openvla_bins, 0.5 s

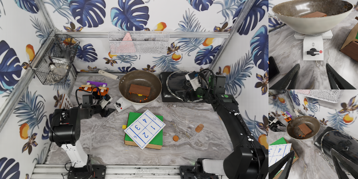R 279 -5 799, -56 -21 80, 77 -49 41, 93. L -159 118 976, 70 -6 71, 57 65 -51, 65. Camera 902, 1 -62 -78

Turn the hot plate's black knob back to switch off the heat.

128 128 128 128 128 128 254 129 128 128 127 128 128 173
